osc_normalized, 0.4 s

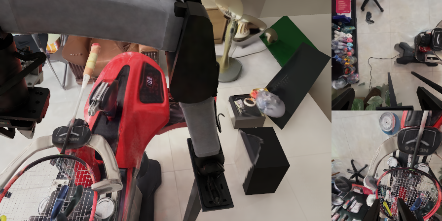R 382 -244 1184, 27 1 -96, -96 4 -27, 27. L 272 270 1240, 44 -2 -90, -3 -100 1, 92. Camera 148 -2 1508, -8 -62 -78, -99 12 0

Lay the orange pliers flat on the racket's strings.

[-0.314, -0.616, -0.062, 0.049, 0.072, -0.597, 0.39, 0.000, 0.000, 0.000, 0.000, 0.000, 0.000, -1.00]
